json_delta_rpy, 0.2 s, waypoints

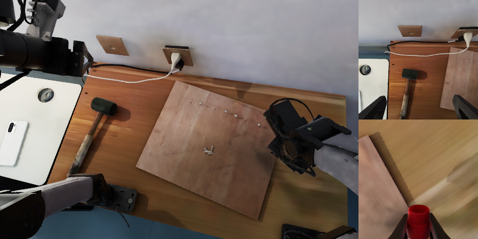R 219 -202 60, 14 -20 -97, -56 -82 9, 27. L 279 354 324, 49 0 -87, 1 -100 0, 92. Camera 46 12 738, 31 16 -94, 21 -97 -10

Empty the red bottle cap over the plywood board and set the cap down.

{"right": {"position": {"x": 14.0, "y": -0.6, "z": 16.6}, "rotation": {"roll": 1.0, "pitch": -6.3, "yaw": -0.6}, "grip": 0.26}, "left": {"position": {"x": -0.1, "y": 0.0, "z": 0.0}}}
